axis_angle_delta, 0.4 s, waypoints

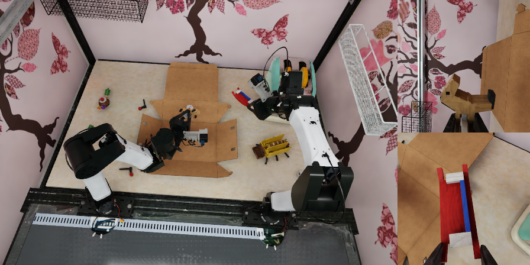R 350 -220 214, 51 46 -72, 67 -74 0, 36. L 325 21 171, 94 -35 0, 0 0 -100, 17. Camera -184 -35 915, 50 1 -87, 6 -100 2

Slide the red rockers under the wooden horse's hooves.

right position: 3.8 13.6 -2.5; rotation: 0.03 -0.03 1.00 27.2; gripper: 3.1
left position: 0.0 0.0 0.0; gripper: 0.9
